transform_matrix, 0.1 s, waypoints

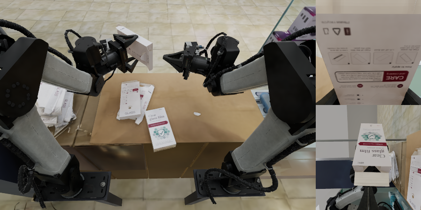R 361 -52 208, 36 93 0, -3 1 -100, 0. L 428 58 199, 69 -73 0, 3 3 100, 81. Camera -85 -5 555, 58 -3 -82, -2 -100 2
right matrix: 0.933 -0.033 0.358 0.361 -0.358 0.008 0.934 -0.052 -0.034 -0.999 -0.004 0.208; gripper: 0.000
left matrix: 0.727 0.030 0.686 0.428 0.685 0.026 -0.728 0.058 -0.040 0.999 -0.002 0.199; gripper: 0.081

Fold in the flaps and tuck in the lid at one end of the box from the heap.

right matrix: 0.936 -0.022 0.352 0.357 -0.352 0.001 0.936 -0.053 -0.021 -1.000 -0.007 0.208
left matrix: 0.730 0.007 0.683 0.434 0.683 0.035 -0.730 0.059 -0.030 0.999 0.021 0.205; gripper: 0.079
